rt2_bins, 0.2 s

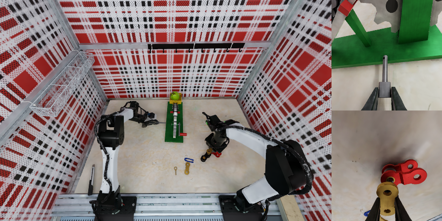R 265 -216 66, 1 0 -100, -78 -62 -1, 19. L 474 128 47, 6 -87 -48, -97 7 -25, 18. Camera -50 52 806, 64 0 -77, -1 -100 -1

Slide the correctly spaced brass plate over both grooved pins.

0 128 128 128 128 127 127 244 128 128 128 128 128 128 248
